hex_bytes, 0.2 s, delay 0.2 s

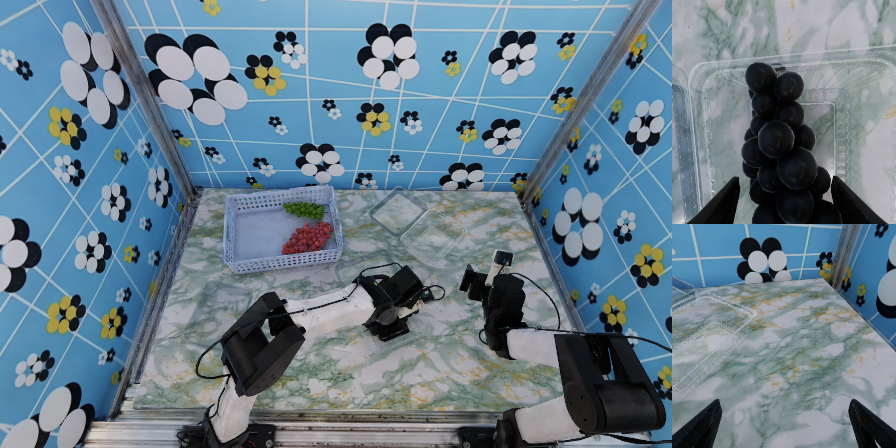R 409 812 476, 23 37 90, 97 -3 -24, 95. L 143 846 363, 28 93 25, 34 15 -93, 62. Camera 900, 0 79 62, 100 -1 0

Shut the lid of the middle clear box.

8008008008008008000008057FF7F97F48087FB589
